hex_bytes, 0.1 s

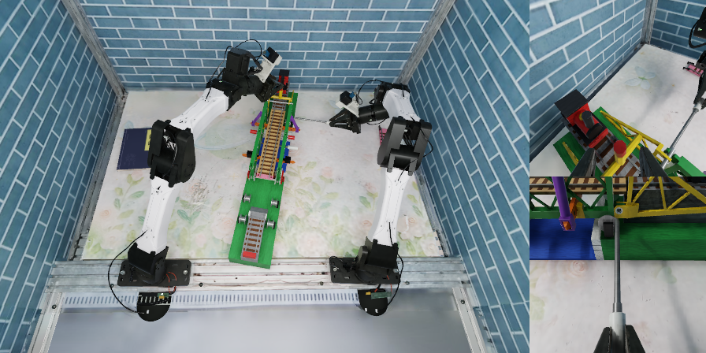R 263 792 673, -85 51 13, 16 2 99, 12. L 55 676 739, 75 40 53, 58 0 -82, 36. Camera 890, 2 87 49, 100 -2 0

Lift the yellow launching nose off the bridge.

8047FE7FD800800800FFF8008008008008008009C4
